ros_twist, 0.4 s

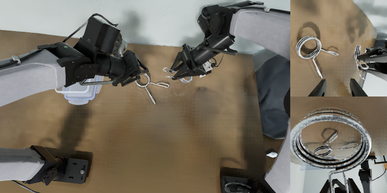R 342 -50 98, -26 66 -70, -94 -33 4, 26. L 319 62 128, 33 -59 -74, 23 -71 67, 38. Camera 52 -1 565, 39 9 -92, 10 -99 -5

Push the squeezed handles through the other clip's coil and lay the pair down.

right_twist: {linear: {x: 0.001, y: -0.109, z: 0.013}, angular: {x: 0.00, y: 0.00, z: 0.00}}
right_gripper: {position: 0.000}
left_twist: {linear: {x: 0.035, y: -0.012, z: -0.029}, angular: {x: 0.79, y: 0.36, z: 0.35}}
left_gripper: {position: 0.078}
